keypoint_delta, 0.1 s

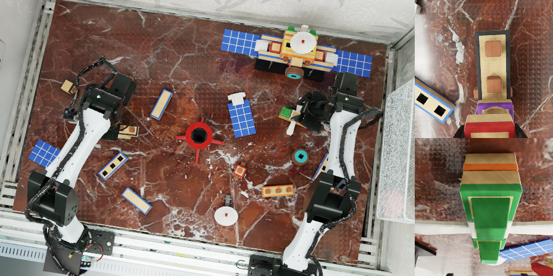R 268 1287 307, -46 87 20, -39 1 -92, 47. L -290 1236 251, -27 96 1, 12 2 99, 31. Camera 1361, 0 98 17, 100 0 0

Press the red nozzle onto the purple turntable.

R500500500502500504498500495 L501501503499500474507502535
